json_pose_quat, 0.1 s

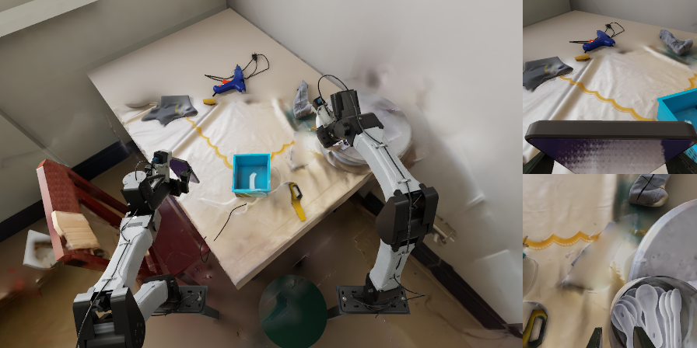R 485 -183 223, 56 16 -81, 49 -86 16, 24. L 363 295 218, 92 -25 -31, -27 -96 -3, 85. Camera -100 7 960, 50 2 -86, 0 -100 -3
{"right": {"position": [0.485, -0.183, 0.223], "rotation": [0.001, -0.914, -0.267, -0.305], "gripper": 0.024}, "left": {"position": [0.363, 0.295, 0.218], "rotation": [0.068, 0.802, -0.120, 0.581], "gripper": 0.085}}

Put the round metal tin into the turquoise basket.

{"right": {"position": [0.489, -0.184, 0.197], "rotation": [-0.006, -0.920, -0.275, -0.278], "gripper": 0.023}, "left": {"rotation": [0.069, 0.802, -0.120, 0.581], "gripper": 0.070}}
